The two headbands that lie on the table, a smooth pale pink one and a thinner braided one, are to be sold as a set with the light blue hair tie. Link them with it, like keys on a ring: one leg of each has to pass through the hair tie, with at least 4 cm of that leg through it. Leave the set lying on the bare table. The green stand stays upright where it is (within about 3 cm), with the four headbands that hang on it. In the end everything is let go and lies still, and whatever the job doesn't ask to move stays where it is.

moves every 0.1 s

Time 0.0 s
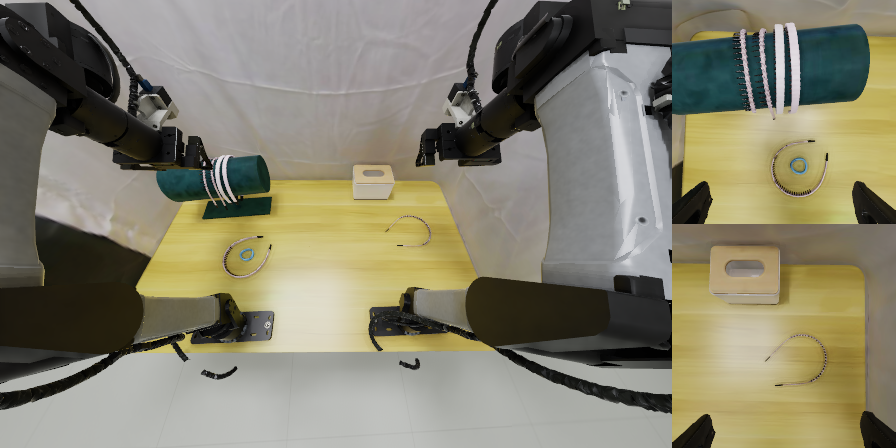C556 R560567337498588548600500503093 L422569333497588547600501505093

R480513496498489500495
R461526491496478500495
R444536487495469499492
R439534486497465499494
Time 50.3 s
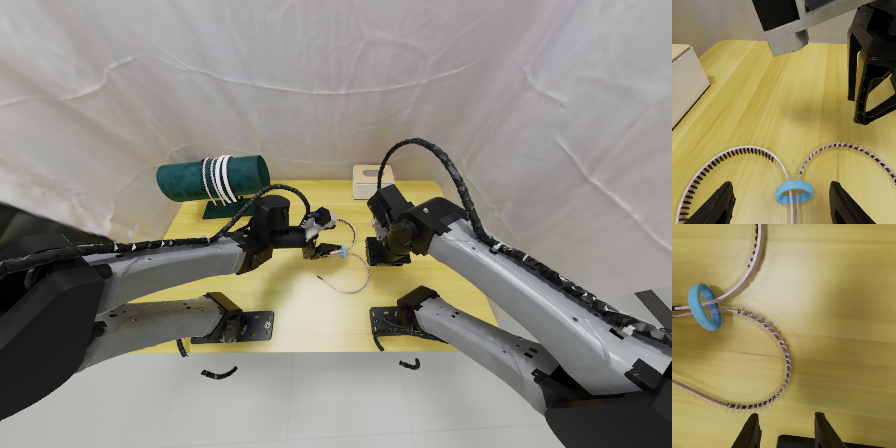C556 R531621302486598514599513507036 L505613317588541524523507403063

R523457477495498497500 L474489487484500531500
R516470481495498498500 L476503485485499526500
R510485484495497498500 L479513484487500519500
R505496487495497499500 L483519485490500513500
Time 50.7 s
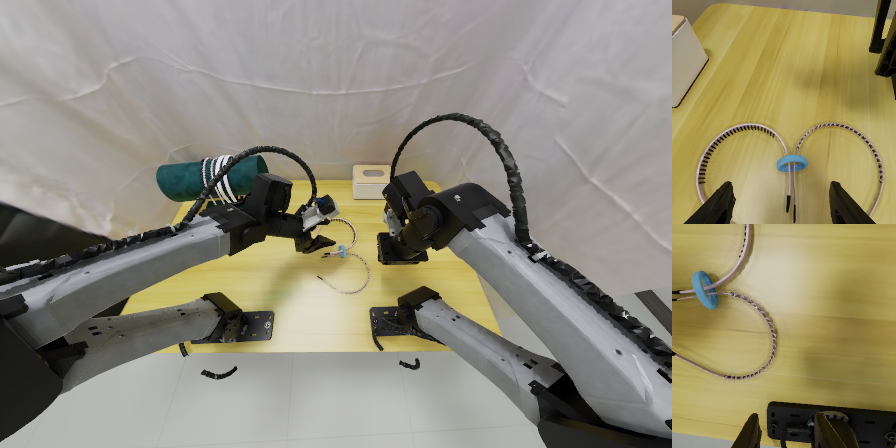C556 R536612299488599512599511507036 L500610315578560520523502403063

R502497492497498500500 L489513491493500508500
R501497495 L494505496497501504500
R500497496 L496501499
R500496497 L498499499
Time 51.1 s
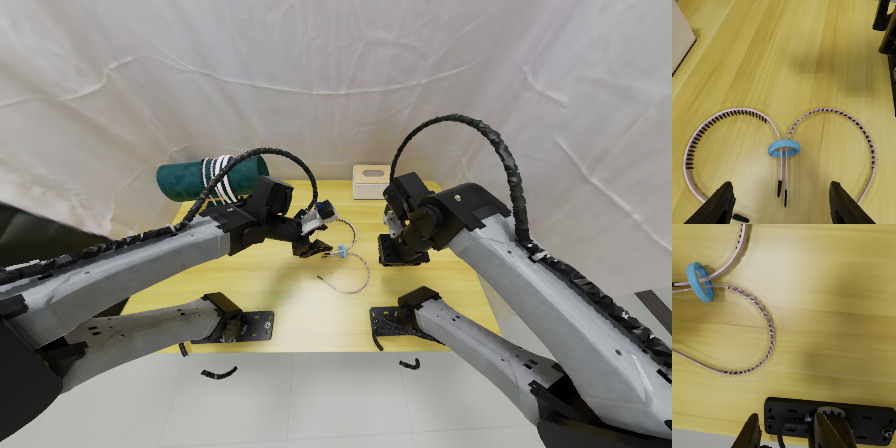C556 R536612298489599511599510508036 L499612313575563518523500403063

R499496497 L499499499
R499497498 L499499499
R499496498 L498499500
R499496498 L498498500
R499497497 L498499500
R499497498 L498499500
R499496498 L499498500
R499497497 L499498500
R499497497 L499498500
R499497498 L498498500
R499497497 L499498500
R500497497 L499498500
R500497497 L499498500
R499497497 L499498500
R499497498 L499498500
R499497498 L499498500
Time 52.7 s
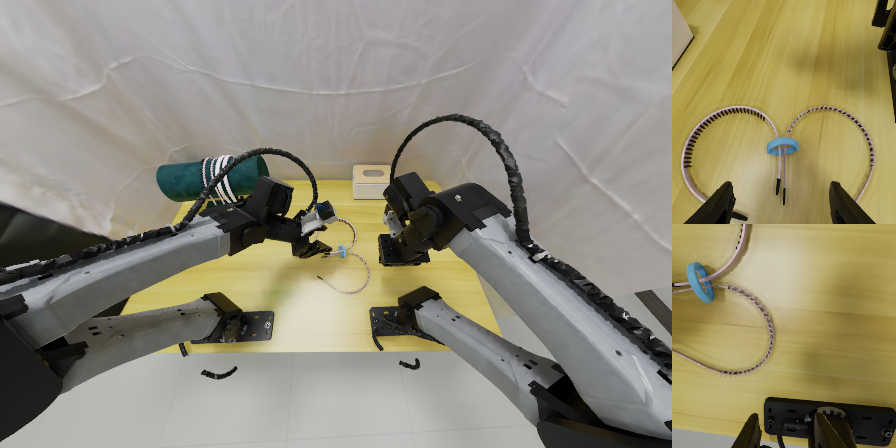C556 R536612298489599511599510508036 L498613313575564517523499403063

R499497497 L499497501
R499497497 L500497501
R499497497 L500497501
R499497497 L500497501
R499497497 L500497501
R499497498 L500497501
R500497499 L500497501
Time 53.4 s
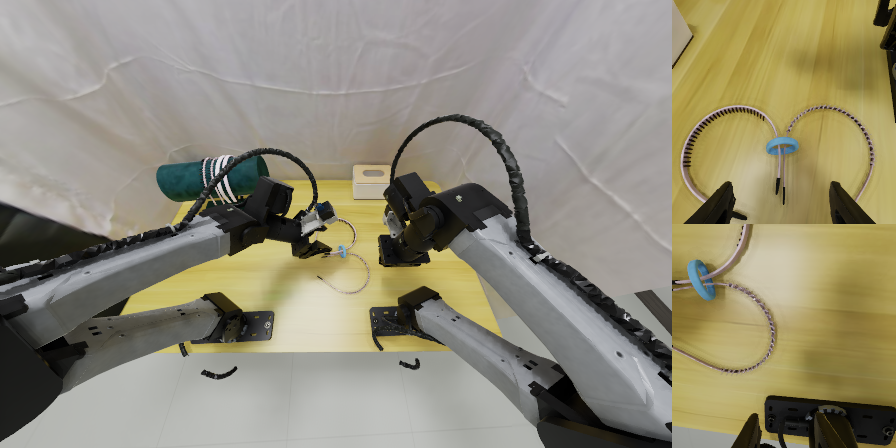C556 R536612297488599511599511508036 L498613313575564517523499403063

R500497500 L500497501
R500497501 L500497501
R500497501 L500497501
R500498501 L500497501
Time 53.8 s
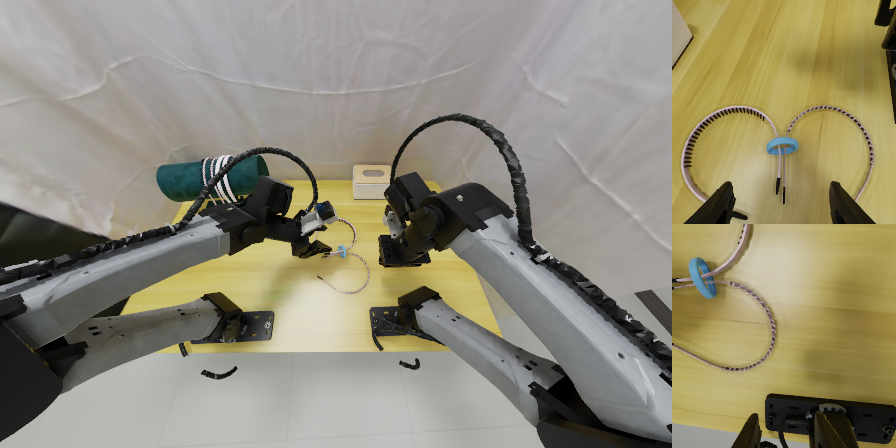C556 R536612297488599510599511508036 L498612313575564517522500402063

R500498502 L500498501
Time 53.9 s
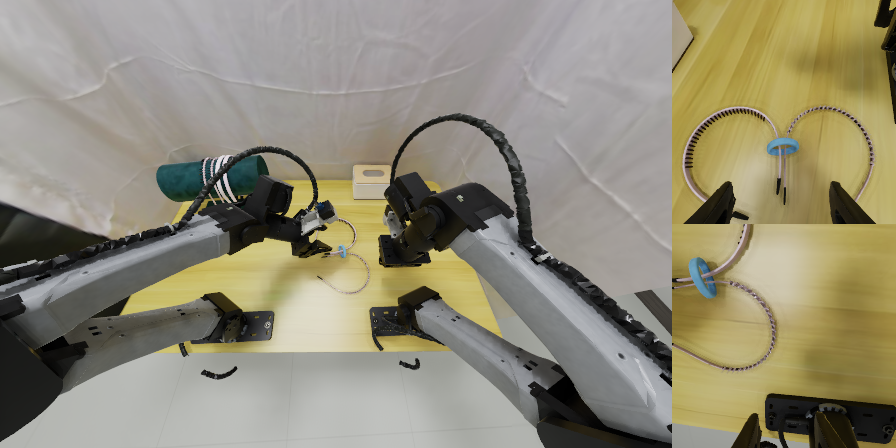C556 R536612297488599510599511508036 L498612313575564517522500402063

done
